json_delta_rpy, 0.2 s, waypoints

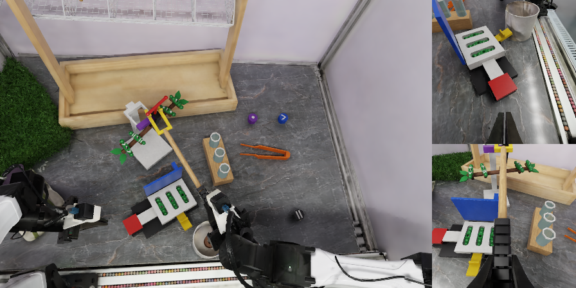R 164 -84 170, 78 43 -44, 50 -86 4, 20. L 151 190 93, -1 -84 -55, -100 1 0, 0. Camera 5 -6 865, 42 -13 -90, -6 -99 11

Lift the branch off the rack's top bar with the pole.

{"right": {"position": {"x": -6.5, "y": 8.7, "z": 0.7}, "rotation": {"roll": 2.5, "pitch": 0.9, "yaw": 2.1}, "grip": 0.00}, "left": {"position": {"x": 0.0, "y": 0.0, "z": 0.1}}}
